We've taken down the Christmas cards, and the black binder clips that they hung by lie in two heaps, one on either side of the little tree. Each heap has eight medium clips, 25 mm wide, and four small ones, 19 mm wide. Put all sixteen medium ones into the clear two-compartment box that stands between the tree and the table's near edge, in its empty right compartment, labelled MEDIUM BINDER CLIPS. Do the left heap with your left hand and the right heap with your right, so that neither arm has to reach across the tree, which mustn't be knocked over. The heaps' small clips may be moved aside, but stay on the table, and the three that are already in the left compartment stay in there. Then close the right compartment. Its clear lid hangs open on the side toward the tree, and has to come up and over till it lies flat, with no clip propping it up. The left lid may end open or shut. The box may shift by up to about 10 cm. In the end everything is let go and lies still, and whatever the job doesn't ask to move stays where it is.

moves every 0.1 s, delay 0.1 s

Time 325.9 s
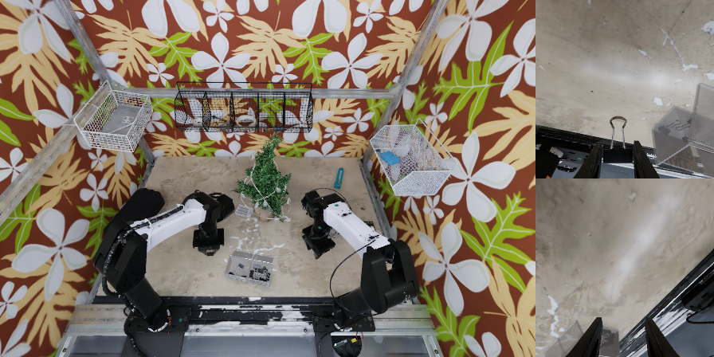C550 R542700330496598480550485415039 L449703326488597481598515512024

R512502546508510499500 L525486471499504497490
R512502546508510499500 L527486472499504498490
R512502546508511498500 L528486474499504498490
R512502546508511497500 L533486479499504498490
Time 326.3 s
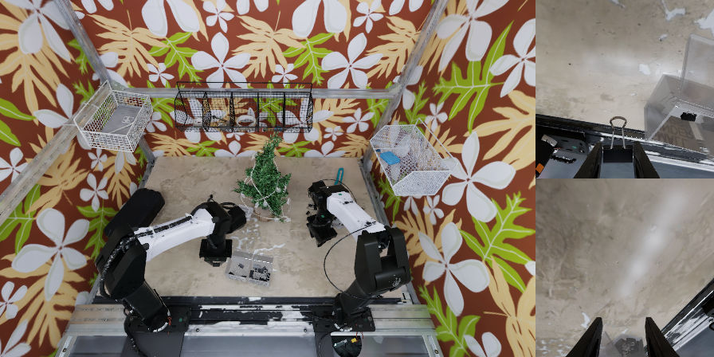C550 R546701342494599485540488409039 L456702317485597480599516503024

R511502546508512497500 L536488483498503498490
R511502546508512497500 L538490487497503498490
R512502547508513497500 L537491489497504499490
R511503547508513497500 L538490494497504499490
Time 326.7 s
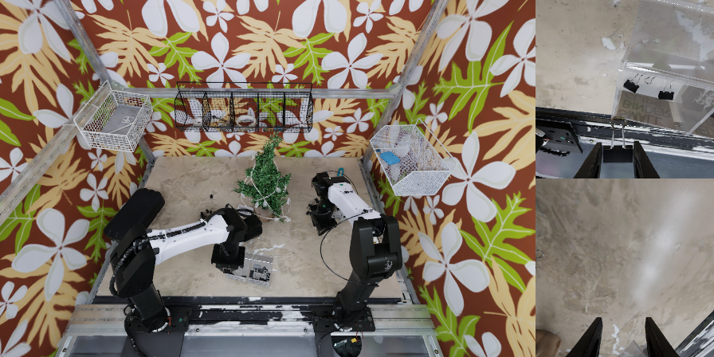C550 R549702354495599489528491405039 L467700311482596480598517495024

R510504547507513496500 L538490498497505499490
R509504546507513496500 L537494501497505500490
R508504546506512496500 L535497501496506500490
R508505545506510497500 L534501501496507501490
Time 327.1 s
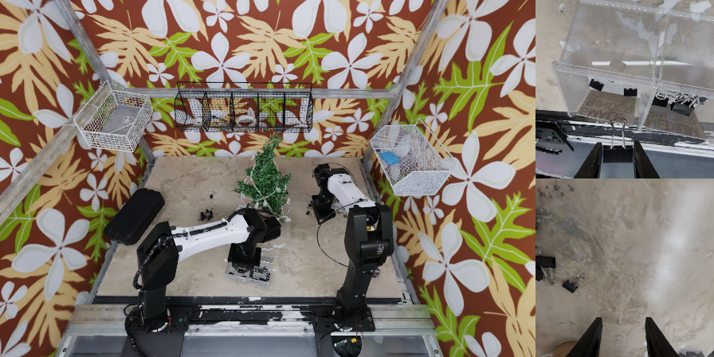C550 R551703366496600494516494401039 L479701312480596480598518488024

R507505545505507497500 L533503501496508501490
R506504530503504498500 L522499499497507500490
R505505526502503498500 L510495497497505499490
R505506522 L502490496498503498490
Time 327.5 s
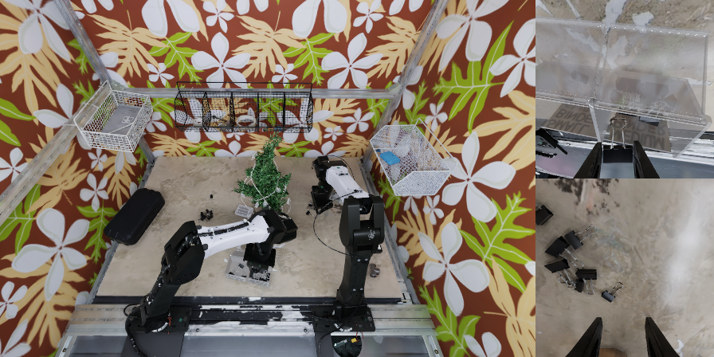C550 R552705378497600497509498400039 L489705313476595479596520482024

R505506525 L502489498498502498490
R505506518 L503490499499501497490
R505506513 L504490499499501497490
R504506511 L503492499
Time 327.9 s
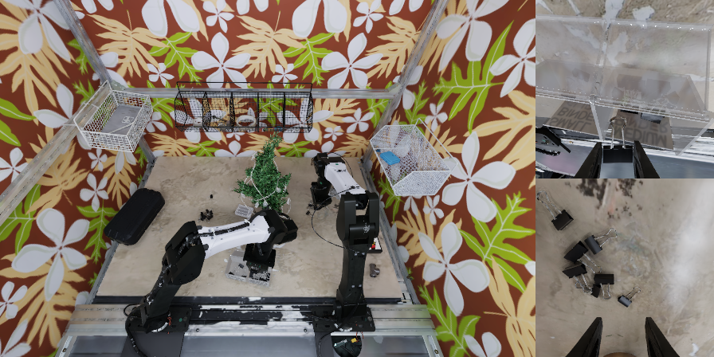C550 R553707384497600498507498400039 L488704313475594478596521480024

R504507513 L502493499
R504507513 L501495499
R504507513 L501496500
R504506513 L501496500
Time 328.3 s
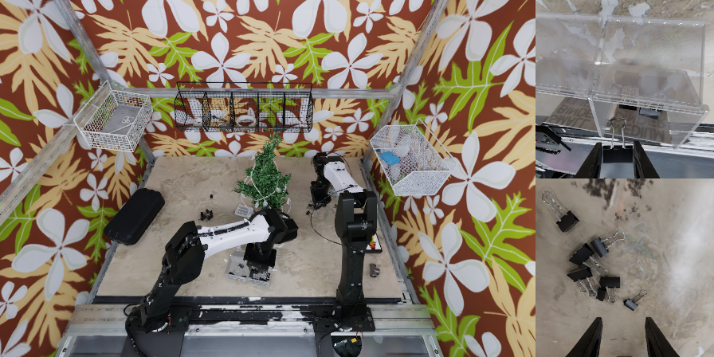C550 R553708387497600497507498400039 L489703313476594477596520480024

R504507512 L501496501
R504506510 L501497501
R504504507 L501497501
R504503506 L501497501
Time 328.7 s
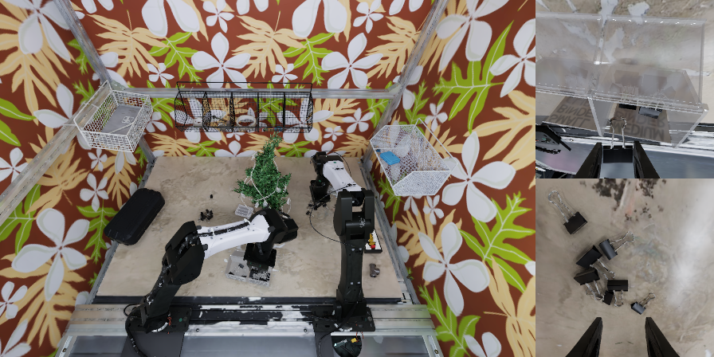C550 R553710389497600497507498400039 L489703313476594477596519480024

R504502505 L501497501
R504502505
R504502505
R504502505
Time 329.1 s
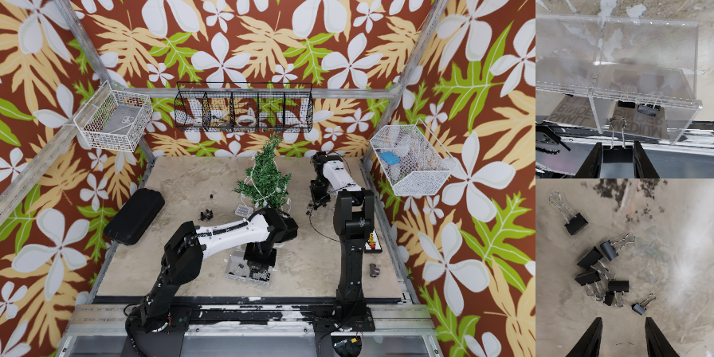C550 R553710389498600497507498400039 L489702313477595478596518480024

R502502503
R501501502
R500500502
R500500502
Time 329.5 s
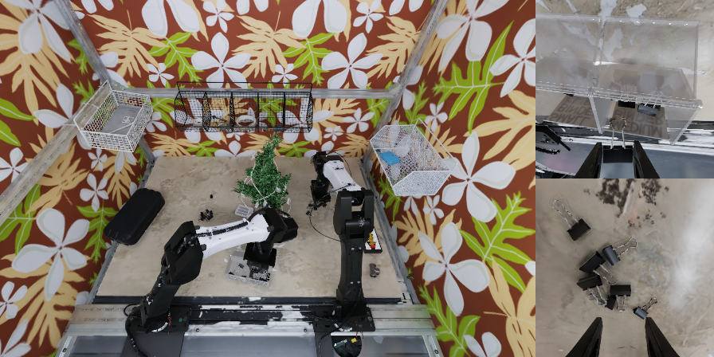C550 R554710390499600497506498400039 L489702313477595478596518480024

R500500502
R499500502
hold
hold
hold
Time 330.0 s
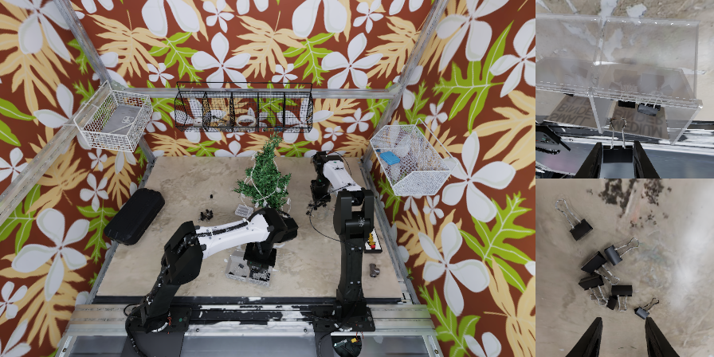C550 R554710390499600498507498400039 L489702313477595478596518480024

hold
R501508501 L500502497500502500490
R503515503500499500500 L501503495500504500490
R503523502 L500511495500503500490
R502528498 L499519495
R501522496 L499518497
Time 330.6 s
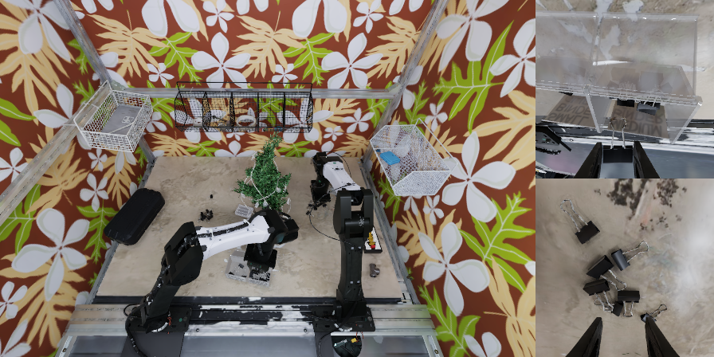C550 R554713392499600499507500400039 L489703312477595478596519478024

R501517497 L500519498
R501513498 L502518499
R501513496 L500519498
R501512495 L502516499
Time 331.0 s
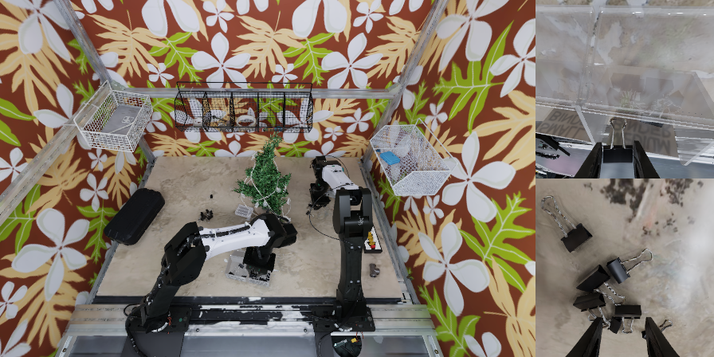C550 R554718391499600499508499400039 L488708311476594477596520478024

R501508496 L502514499
R501506496 L501513499
R501506495 L500514498
R501506494 L499514498
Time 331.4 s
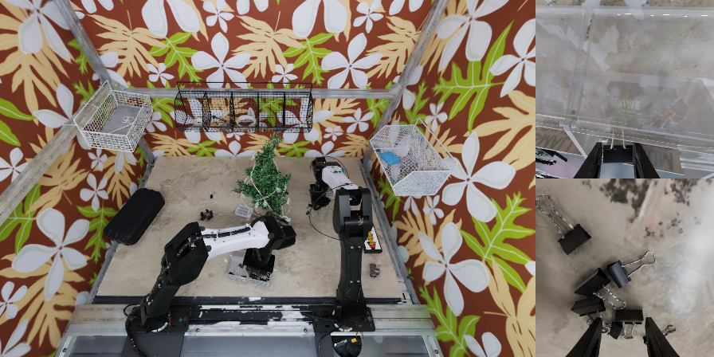C550 R554719392499600500508500400039 L488711311476594478596519478024

R501506494 L500513498
R501504495 L500510498
R501503496 L501507499
R501503496 L501506499
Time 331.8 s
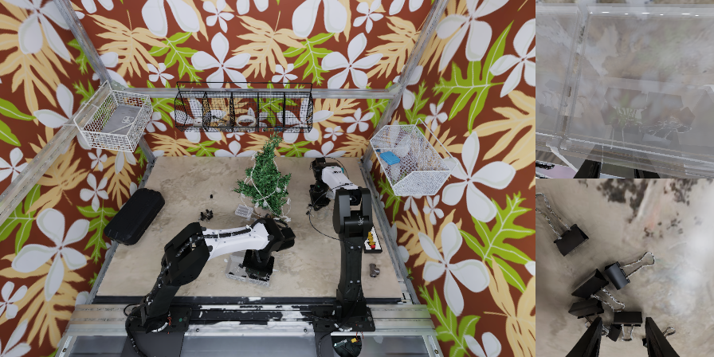C550 R554720391499600500508500400039 L487713311476595478596519478024

R501503496 L500505499
R501503496 L500505499
R500503496 L500505498
R501503496 L500504499
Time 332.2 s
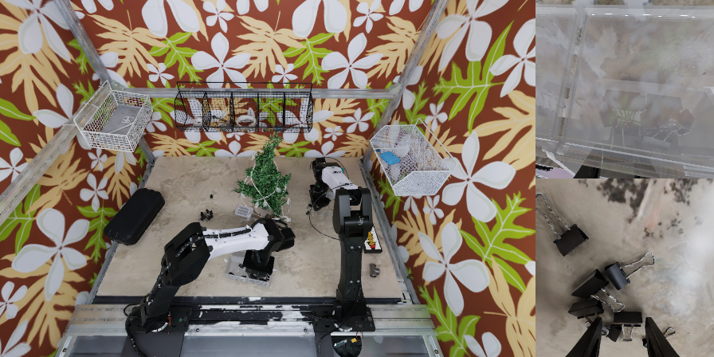C550 R554720391499600500508500400039 L487714311477595478596518478024

R501503496 L500502499
R500503496
R501503496
R501503496
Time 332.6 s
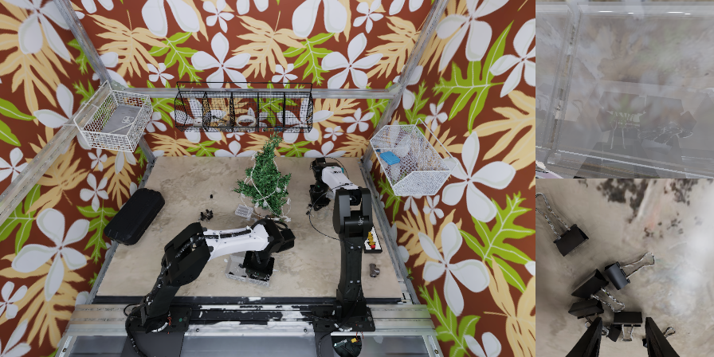C550 R554720391499600500508500400039 L487715310477595478596518477024

R501503496
R501503496
R501503496499500500474 L500500500500500500514
R501503496499500500474
R500502495498500500486
R500501496498500500490 L499500500500500501491
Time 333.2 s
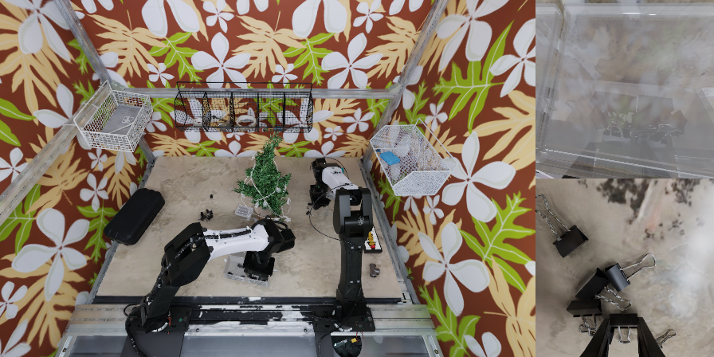C550 R554720392499600501508501400024 L488715310477595478596518477036

R500501496498500500490 L498500500500500501491
R500501496498500500490 L498500500500500501495
R500501496
R500501496
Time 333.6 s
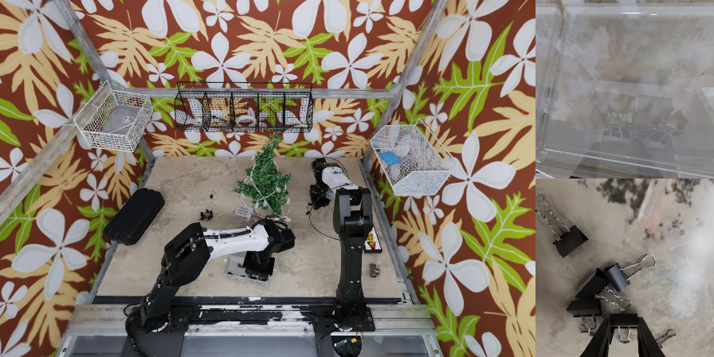C550 R554720392499600501508501400024 L488715310477595478596518477028

R500501496
R500491494 L503491503
R500482492 L508482506
R500466485498499500490 L508463506500499500500
R499452481500497500490 L503452505500498500500
R498449478504493499490 L483463500500493502509
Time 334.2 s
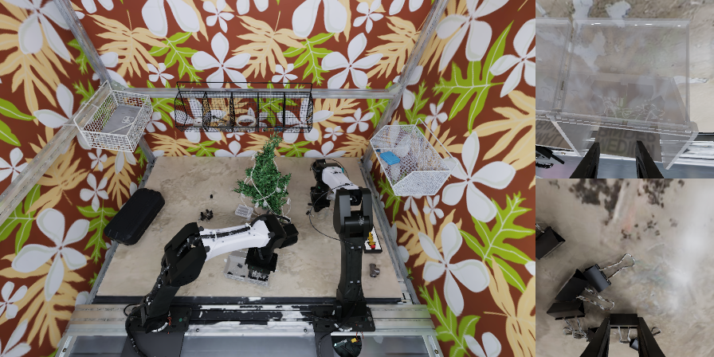C550 R555720387499600493508493401024 L491707312480596480596515477028

R496450477508490499490 L468474497501489501509
R495458475510487498490 L460483498502486500512
R494466477510486498490 L461489502503483499508
R491472480511485498490 L467496506504483497500
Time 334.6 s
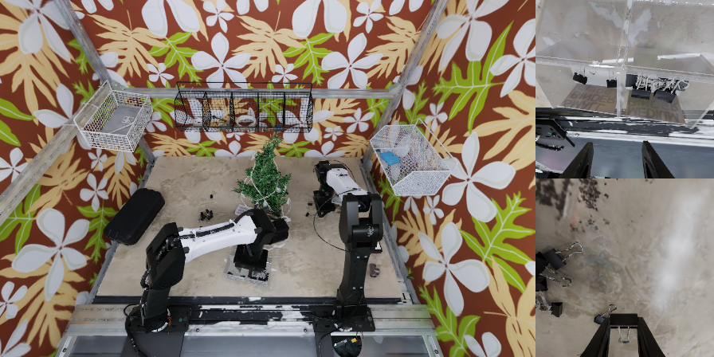C550 R556710374501600490515490402024 L481698310480596478597517484042

R490474484513484499490 L470502508505483496500
R490476485514484499490 L472503511505483495500
R490476486515484500490 L474504515506484495500
R488477486515484500490 L475504520507484495500
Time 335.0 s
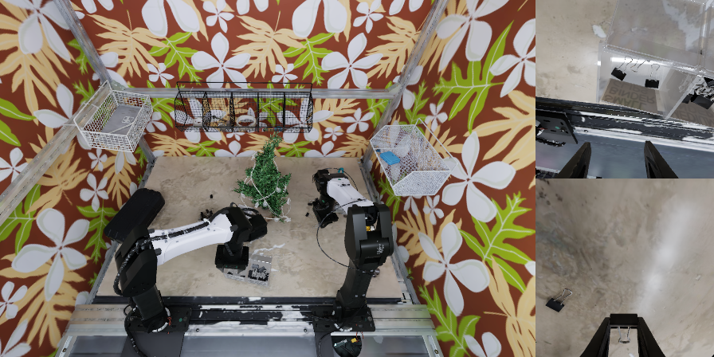C550 R555708360504599490529489405024 L468697310484596478599516500044

R487478486515484500490 L475505523507484496500
R484479486514484500490 L476505528507484496500
R482480486514485500490 L477506531507485497500
R480481487514485500490 L478506534507486497500
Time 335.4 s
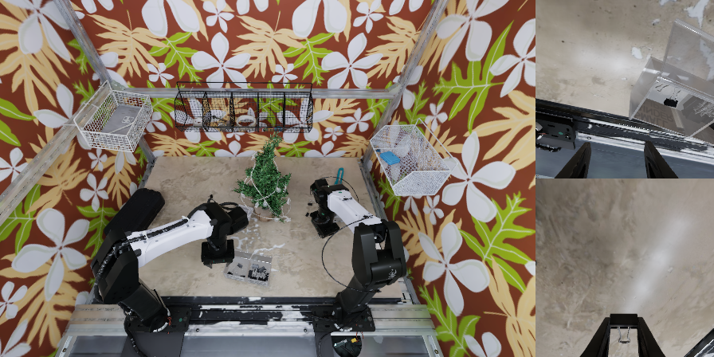C550 R552705348506600494544492410024 L458698315491598480598513517044

R479482486514486500490 L479507534507487498500
R477482487513486501490 L481506537508488498500
R475482487513486501490 L482506539508488498500
R474482486513487502490 L483506541508488498500
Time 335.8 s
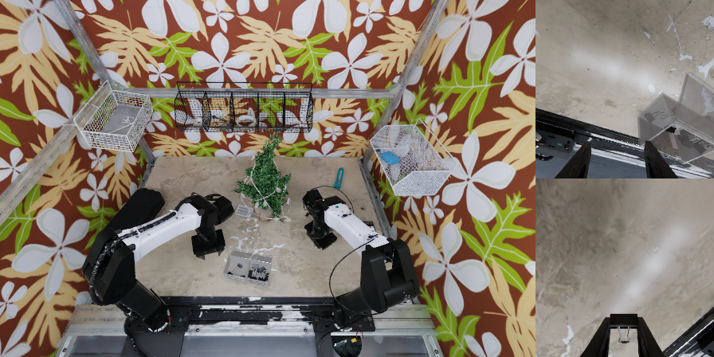C550 R546704337509600498557494418024 L450699324495598483594510533044

R473483484512487502490 L483506542508488498500
R472483484511489502490 L486507544507489499500
R470484484511489502490 L488508546507489499500
R469485484510490502490 L490509549507489500500
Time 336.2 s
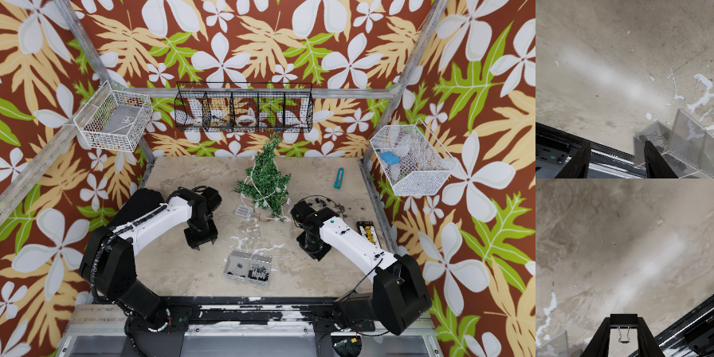C550 R539702328509599504571496429024 L443700334498599488588507547044

R469485484510491503490 L490509550507488500500
R467484486510492504490 L492508551508487500500
R466484486510492504490 L493508552508487500500
R464484487509491505490 L494509551507488500500
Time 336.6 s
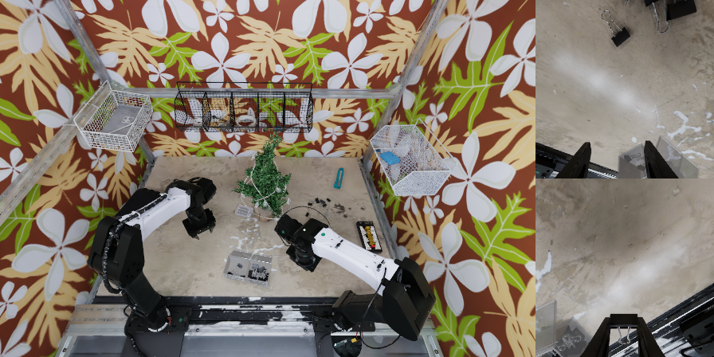C550 R530701320510599509581497441024 L440702346500600493582505557044

R462484489509492506490 L495509552506490501500
R458483493509492507490 L496510551505492501500
R453482496509491507490 L496510551504493501500
R451482500509491508490 L496516548503495501500
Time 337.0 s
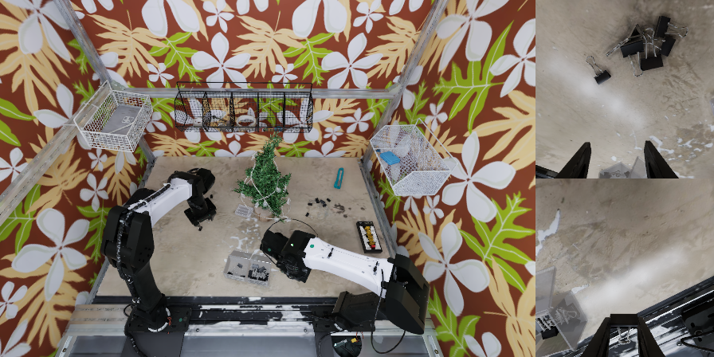C550 R522701312511599512588496453024 L439703360500600497577502563044

R449482503509490508490 L495521544502496501500
R448483509508490509490 L495521533
R446484514508489510490 L496518526
R456484514508492511490 L497512520
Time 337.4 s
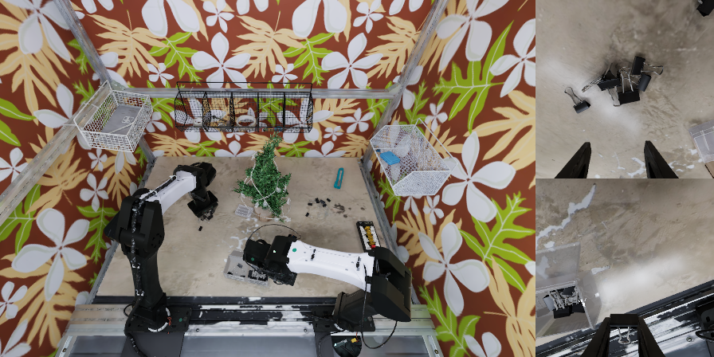C550 R511700311511598516593495464024 L438707370500600497575502566044

R458486514508491511490 L497508516
R459488514507490510490 L497508514
R457489515507490510490 L497508513
R463488513507492511490 L497508513
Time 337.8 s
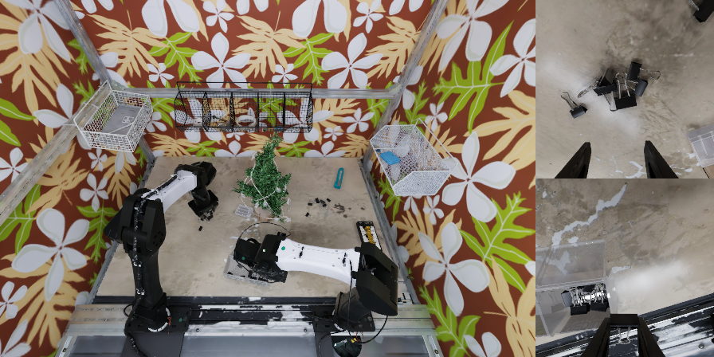C550 R504701313510598518596496471024 L438708371500600497575502566044

R466487512507493511490 L497508513
R466486512506493511490 L498507511
R466487512506493511490 L499504507
R466487511506494511490 L500501504
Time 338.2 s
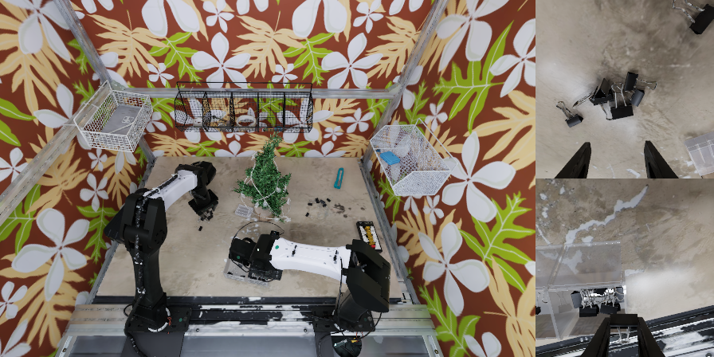C550 R500703315508598520597496477024 L437709374499600498574502567044

R468486511506494511490 L500500502
R467486511506495511490
R467486511506495511490
R469485511506495511490
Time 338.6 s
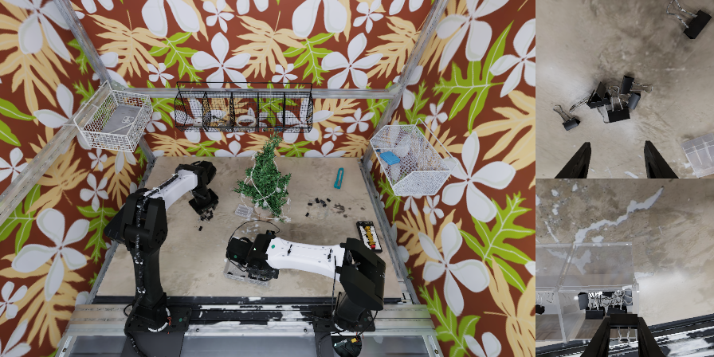C550 R498704316507598520598497481024 L437709375499600499575501567044

R472484509506496511490
R474483508506497511490
R475483508506498511490
R476483508505499511490
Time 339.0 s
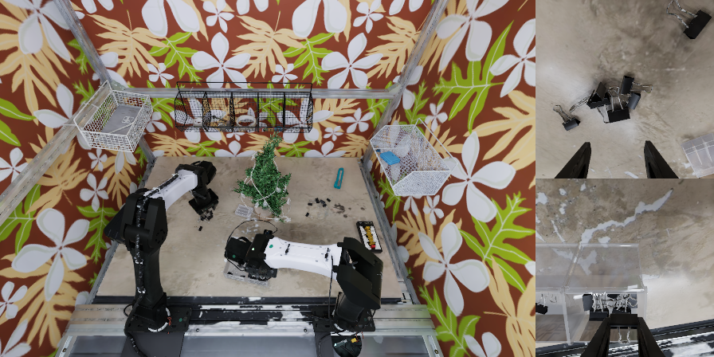C550 R496704316506598521599497483024 L437709375499600499575501567044

R476483507505499511490
R479485506505499509490
R486488504503499507490
R493492502502500504490
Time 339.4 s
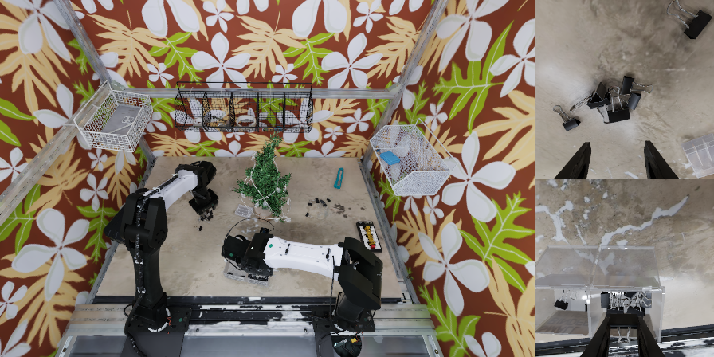C550 R491702318500597524599504484024 L437710375499600499575501567044

R498495501
R500496501
R500497500
hold
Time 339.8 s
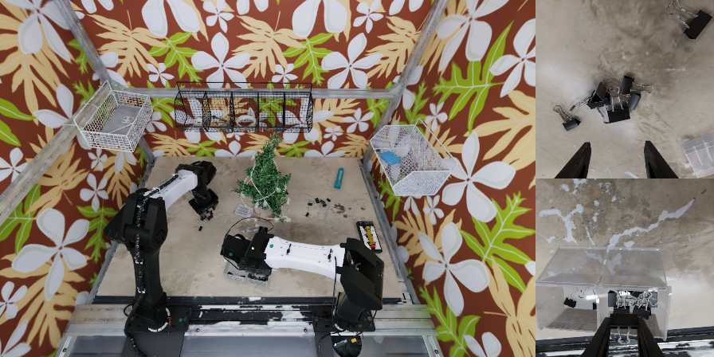C550 R490700318497597525599507485024 L437710375499600499575501567044

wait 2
R498509502 L500508500
R496518503500499500490 L501515501500501500500
R496519503 L501515501
R499525503 L500517501
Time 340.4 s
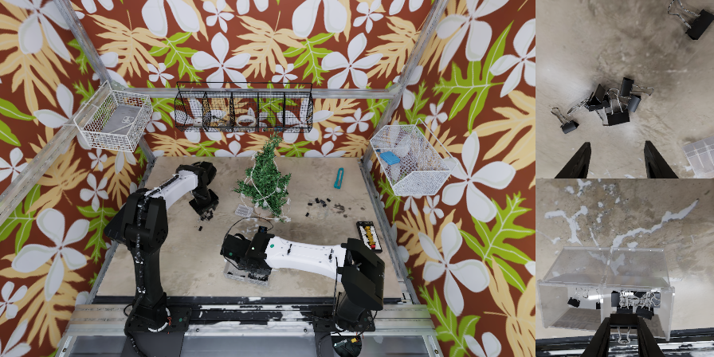C550 R489700319495596526598509485024 L437711375499600499575502567044

R501528503499499497490 L501515501
R503529502498499496490 L501514501
R503527501498499496490 L501513501
R503524501498498496490 L501512501
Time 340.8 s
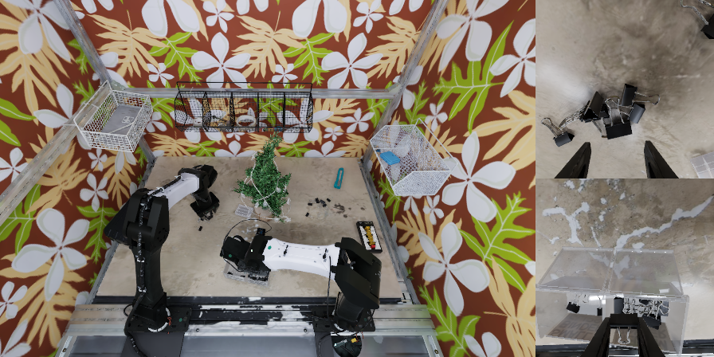C550 R488705319494596527598510486024 L437716374499600498575502566044

R504523501498499496490 L500511500
R506524500498499496490 L500510499
R506524500498499496490 L500510500
R507523500498499496490 L500509500
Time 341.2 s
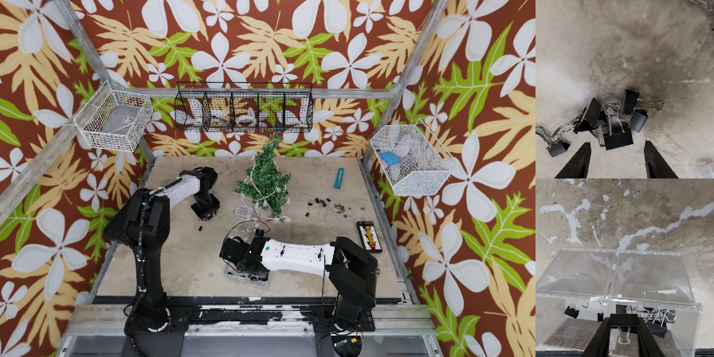C550 R487708319494596527599510487024 L437718374499600499575502566044

R506519500498499496490 L500507500
R507517500498500496490 L500505499
R507516499498500496490 L500504499
R507515499498500496490 L500503499
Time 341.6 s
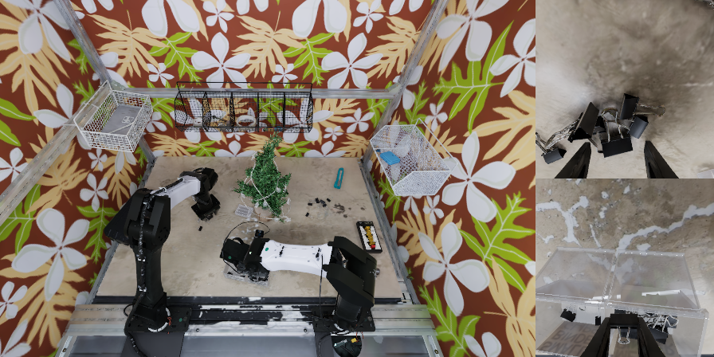C550 R487709320494596527599510487024 L437719375499600499575501566044

R507515499498500496490 L500503499
R507515499498500496490 L500502499
R507513499498500496490
R505507499
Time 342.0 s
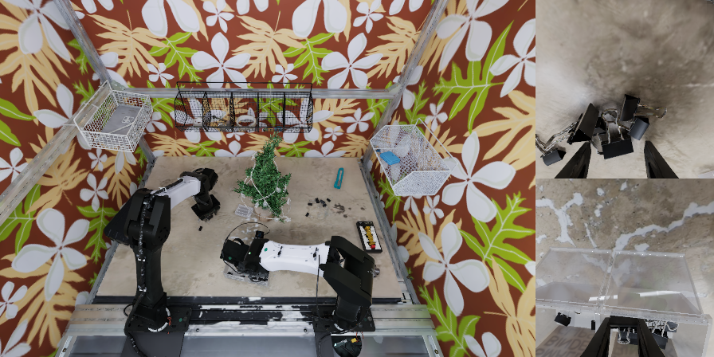C550 R487712320496596526599508487024 L437720375499600499575501566044

R502502499
hold
hold
hold
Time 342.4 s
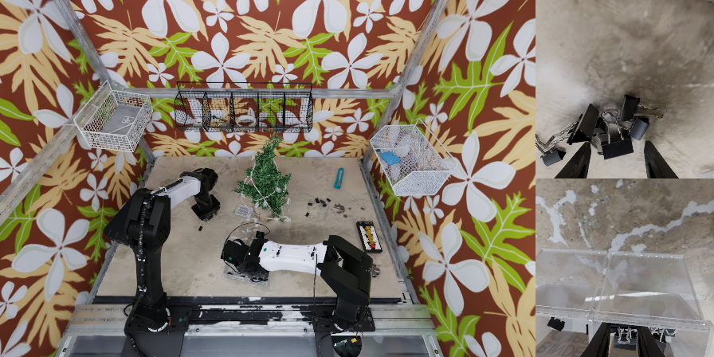C550 R488713320496597526599507487024 L437720375499600499575501566044

R501501499499500500514 L500501499499500500468
R501500499499500500506 L500501499499500500468
L502501500500500499482
L503501501500500498487
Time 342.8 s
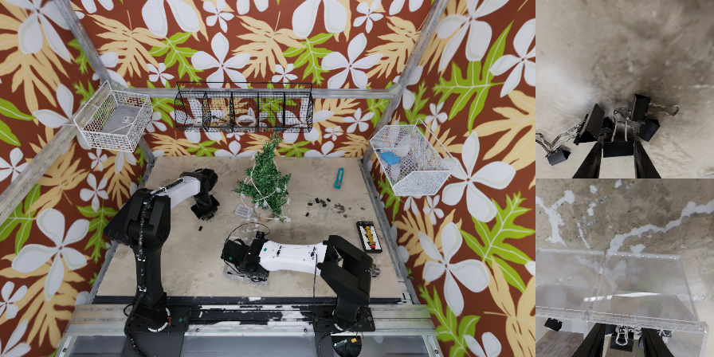C550 R488713320497597526599507487031 L436720374498600498575503566025

L503501501500500498487
L502501500500500498487
L502501500
R504491496 L502491498
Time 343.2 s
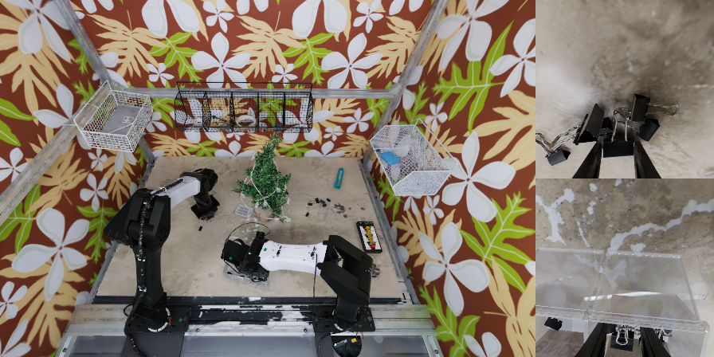C550 R488713320497597525599507487030 L436720374498600498575503566025

R507482492 L501481496
R514465488501497500500 L502466489500503498490
R519449487501494501500 L503451483500507497490
R526456489501490501500 L507449474501510496490
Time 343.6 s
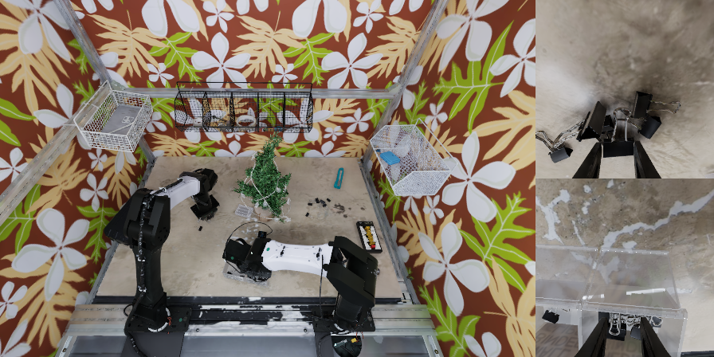C550 R491709318497597525599506488030 L436719373498600497576503565025

R532469492500486500500 L510453468501511495490
R537485495500484498500 L513464462500512495490
R541495497499483496500 L515473460499513495490
R539496499500482497509 L518478461499513495490
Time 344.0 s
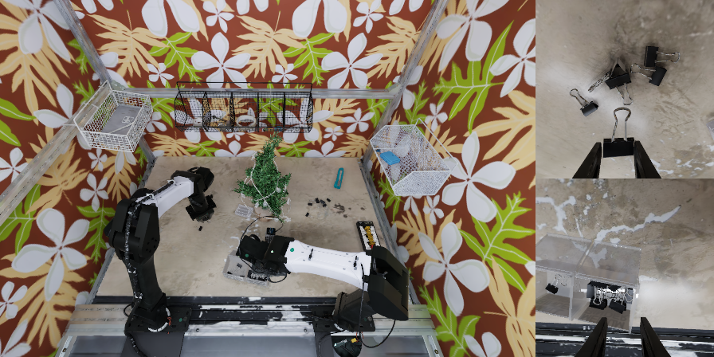C550 R501699316493597525600508500030 L437709364501600498582501557025

R535496500500481499509 L518479463500513495490
R534496502500481500509 L519479464501513494490
R533497504500480500500 L520479464501512494490
R532498506500479499500 L522480465501512494490
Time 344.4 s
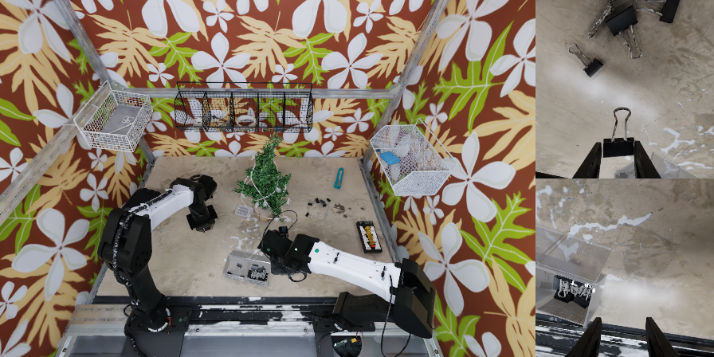C550 R514699317491597524599506514040 L441706352503600495589500546025

R531499507500478499500 L523480466501512494490
R528499510500478499500 L524482466500512494490
R526500513501478500500 L524482466500511495490
R523500516501477501500 L525482467500511495490
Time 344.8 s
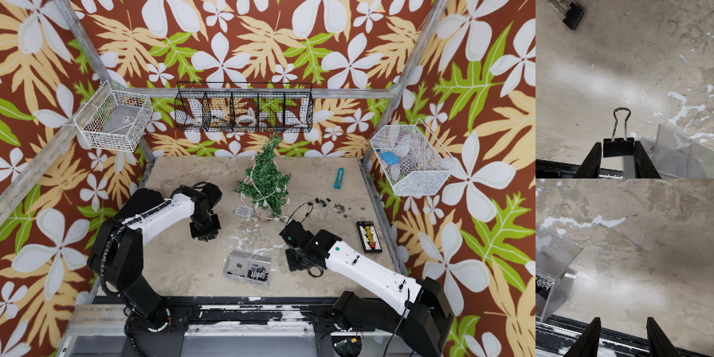C550 R526699321490597521596504528041 L447704341505600494594497534025

R522500518501476501500 L526483466499511495490
R518499522502475501500 L526483467499510495490
R516499525502475502500 L527484467499509495490
R513499528502475502500 L527484468498509495490
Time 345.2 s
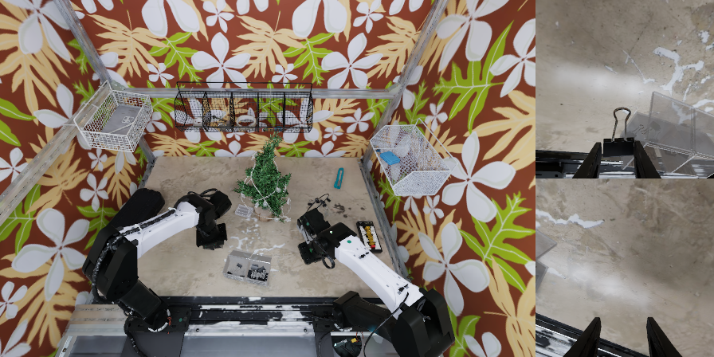C550 R537700327489598518591503542041 L455703332507600493598495520025

R511495534504475503500 L528484469498508495490
R508492538506475504500 L529484472498508495490
R508491540507476504500 L531484474498507495490
R508493540506476504500 L533483476498507495490
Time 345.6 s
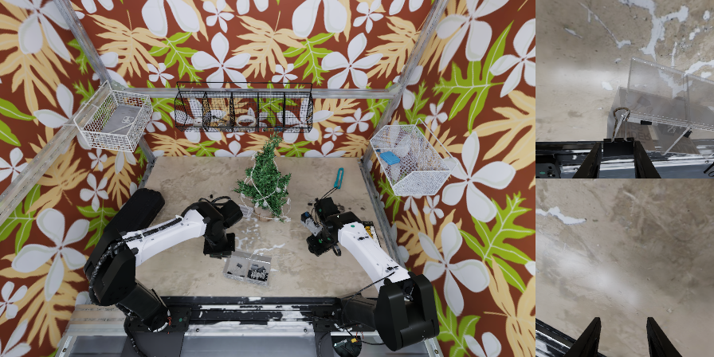C550 R544702335486598512582504557041 L464702323507599490599493508025

R508493540506477503500 L536483479497507495490
R508494541506478503500 L538485482497508495490
R509494540506478503500 L538489483496508496490
R508494540505479503500 L538489483496508496490
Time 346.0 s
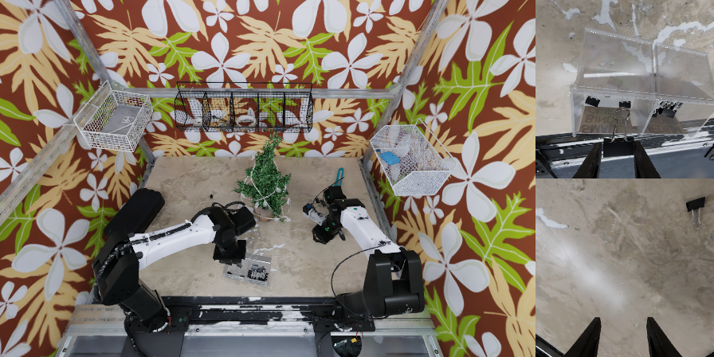C550 R549703346483598510570504571041 L474700317509599487599490496025

R508495540505479503500 L539489484496508496490
R506496540505479503500 L538493485496509496490
R507497537504480503500 L537498486496509497490
R506498535502480503500 L533500487496509497490
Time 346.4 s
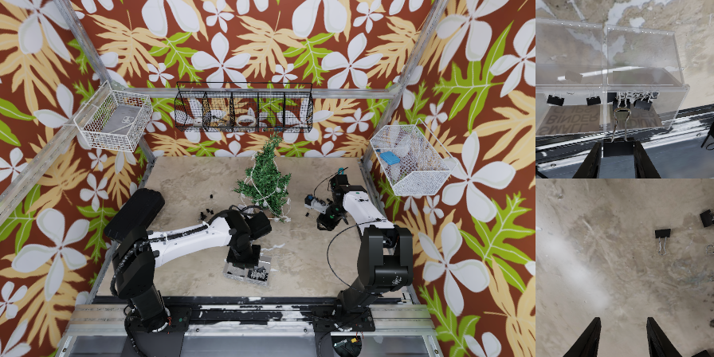C550 R554703359481598511556502583041 L485701313510598484598488486025

R505498534502481503500 L532500488496509496490
R502499534501481503500 L523495492497507496490
R501499532501481503500 L516491495498504496490
R499500533500481503500 L510489496499502496490
